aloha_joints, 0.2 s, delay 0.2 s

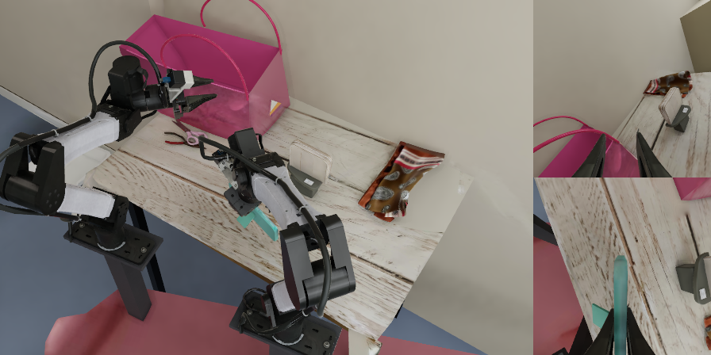R joints 45 66 48 -45 2 -22, 182 -32 140, 32 33 -88, 91 -35 20, 10. L joints 1 56 32 22 53 34, 307 135 304, 69 -73 -1, -62 -57 -54, 30. Camera -449 -423 1064, 58 31 -75, 48 -88 1
[0.022, 0.969, 0.561, 0.376, 0.931, 0.591, 0.33, 0.777, 1.145, 0.838, -0.790, 0.035, -0.391, 0.11]

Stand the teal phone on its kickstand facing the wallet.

[0.028, 0.989, 0.550, 0.367, 0.937, 0.596, 0.33, 1.068, 1.068, 0.566, -0.601, 0.460, -0.510, 0.00]
